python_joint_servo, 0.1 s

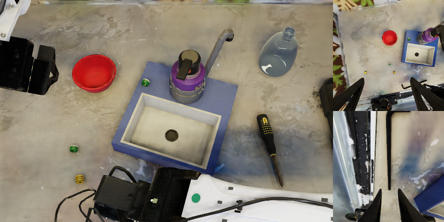R joints 72 100 72 -60 0 -26, 90 -1 66, 0 0 -100, 99 16 0, 32. L joints -18 82 99 -81 -3 -6, 296 219 289, 43 -9 -90, -20 -98 0, 94. Camera 4 0 696, 48 0 -88, 0 -100 0
right.servo_j([1.263, 1.754, 1.250, -1.050, 0.000, -0.457])
right.gripper.move(0.032)
left.servo_j([-0.322, 1.429, 1.726, -1.408, -0.051, -0.106])
left.gripper.move(0.094)

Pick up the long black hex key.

right.servo_j([1.267, 1.756, 1.245, -1.048, 0.002, -0.456])
